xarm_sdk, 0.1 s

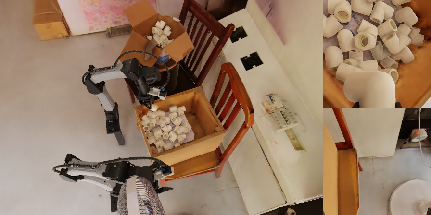R 269 -280 308, 85 -3 -53, -4 -100 0, 93. L 246 105 304, 22 -43 -88, -47 -84 29, 32. Camera 194 -527 1348, 9 50 -86, 99 -17 0
right.set_servo_cartesian([269.2, -279.8, 308.0, 179.7, -57.8, -1.9])
right.set_gripper_position(850)
left.set_servo_cartesian([245.9, 105.1, 304.0, 161.7, -22.5, -22.0])
left.set_gripper_position(291)

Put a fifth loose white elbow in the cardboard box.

right.set_servo_cartesian([269.2, -279.8, 308.2, 179.6, -57.8, -1.8])
left.set_servo_cartesian([264.1, 167.7, 355.5, 168.7, -33.8, -8.8])
left.set_gripper_position(248)
